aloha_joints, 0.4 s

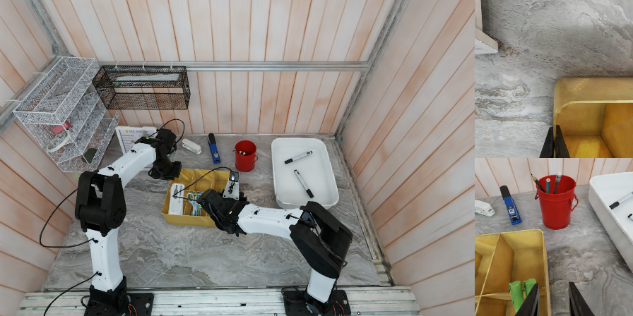R joints 55 101 61 -13 53 49, 338 -54 126, 86 -16 -49, -20 -98 -4, 30. L joints -14 120 99 -57 -1 -9, 439 199 73, 19 -3 -98, -9 -100 1, 3. Camera -124 -59 878, 64 -1 -77, -1 -100 0
[-0.242, 2.102, 1.731, -1.000, -0.015, -0.161, 0.03, 0.966, 1.755, 1.061, -0.227, 0.931, 0.847, 0.32]

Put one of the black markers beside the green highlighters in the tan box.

[-0.247, 2.103, 1.721, -1.012, -0.024, -0.154, 0.00, 0.769, 1.670, 1.054, -0.268, 0.753, 0.857, 0.33]
